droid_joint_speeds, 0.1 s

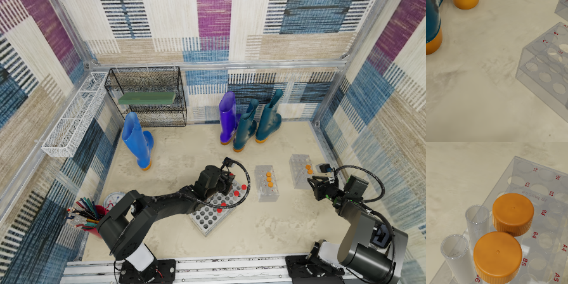R joints -35 73 24 8 -44 -35, 308 -374 93, 83 27 -49, 34 -94 5, 23. L joints -45 93 44 22 0 -3, 323 -20 126, 62 -64 -47, -70 -72 6, 20. Camera -107 58 887, 63 -1 -78, -3 -100 -1

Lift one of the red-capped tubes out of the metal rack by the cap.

[-0.09, -0.15, -0.01, -0.13, -0.01, -0.06, 0.76, -0.01, 0.02, 0.00, 0.02, -0.01, -0.01, 0.83]
